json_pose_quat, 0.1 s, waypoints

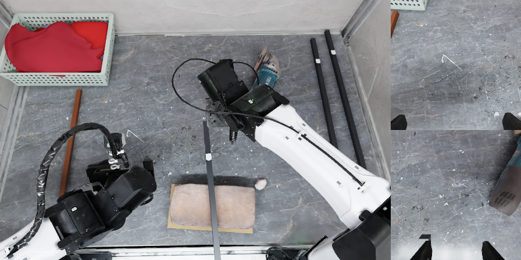R 369 -92 165, 46 3 -89, 6 -100 0, 50. L 242 149 148, 73 5 -68, 7 -100 0, 94. Camera 71 -14 781, 37 -1 -93, -2 -100 0
{"right": {"position": [0.369, -0.092, 0.165], "rotation": [0.009, -0.971, -0.031, -0.238], "gripper": 0.050}, "left": {"position": [0.242, 0.149, 0.148], "rotation": [0.015, -0.917, -0.031, -0.398], "gripper": 0.094}}

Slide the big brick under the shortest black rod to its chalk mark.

{"right": {"position": [0.334, -0.050, 0.154], "rotation": [0.001, -0.996, -0.029, -0.079]}, "left": {"position": [0.170, 0.087, 0.149], "rotation": [0.043, -0.943, -0.055, -0.327]}}
